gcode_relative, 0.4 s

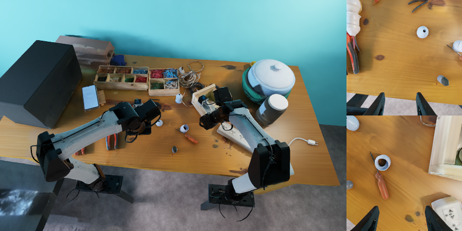R 315 -174 134, 23 31 -92, 65 -75 -9, 64. L 220 125 184, 32 3 -95, 14 -99 1, 43. Camera -133 -33 935, 50 3 -86, 8 -100 2

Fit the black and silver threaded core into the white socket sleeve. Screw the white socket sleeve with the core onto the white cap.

T1 G91 G1 X5.7 Y32.1 Z-29.3 A0.7 B0.8 C7.4 S63.8
T2 G91 G1 X-9.2 Y-38.4 Z-24.0 A0.3 B1.5 C1.4 S40.0
